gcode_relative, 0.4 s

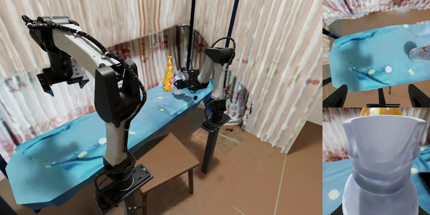R 406 -398 558, 96 -11 -27, -11 -99 1, 61. L 279 353 771, 51 -1 -86, 0 -100 1, 94. Camera -357 444 1017, 64 -57 -52, -66 -75 0

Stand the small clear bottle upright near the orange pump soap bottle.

T1 G91 G1 X-1.9 Y0.7 Z-10.3 A0.6 B1.5 C-0.2 S20.7
